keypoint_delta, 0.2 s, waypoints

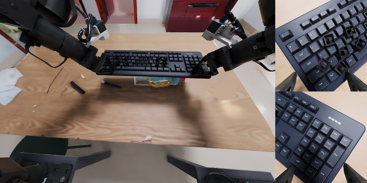R 231 242 242, -36 86 36, 86 15 49, 87. L -139 242 265, 42 85 31, 78 -16 -61, 87. Camera 388, -3 86 51, 100 3 0

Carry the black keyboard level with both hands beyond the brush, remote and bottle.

R481480536477475484449491505 L536478531518477478550491495
